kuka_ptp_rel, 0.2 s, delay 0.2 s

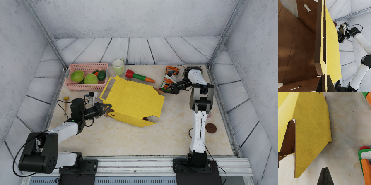R joints -4 146 121 -83 -59 -67, 446 -197 73, -9 86 -50, 75 -27 -60, 0. L joints -5 76 22 28 49 -50, 303 148 142, 51 -81 -29, -13 -41 90, 2. Camera -140 -36 950, 55 1 -83, 0 -100 -2

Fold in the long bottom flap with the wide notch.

R: PTP_REL {A1 0.12, A2 -0.06, A3 -0.21, A4 0.16, A5 -0.09, A6 0.14}
L: GRIP(0.0)
